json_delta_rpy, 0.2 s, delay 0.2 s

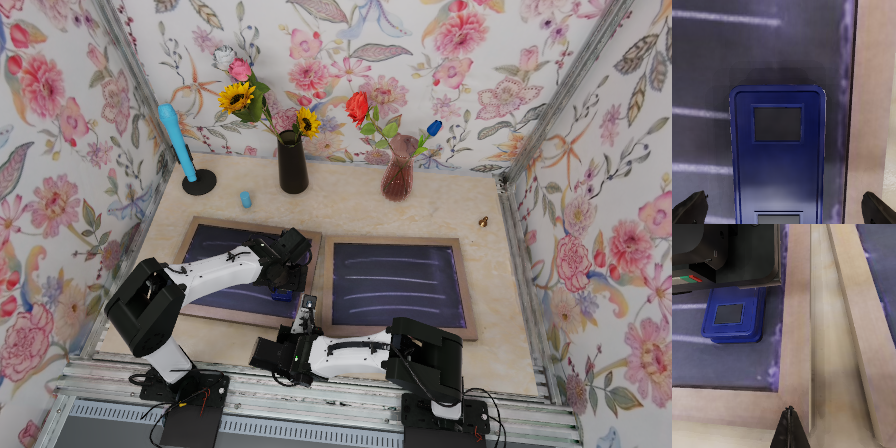R 164 54 66, 73 14 -67, -1 -98 -22, 0. L 281 112 63, 31 -1 -95, -5 -100 0, 86. Camera -145 -48 976, 56 3 -83, 9 -100 2

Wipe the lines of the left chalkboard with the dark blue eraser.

{"left": {"position": {"x": 1.1, "y": -0.3, "z": -4.2}}}
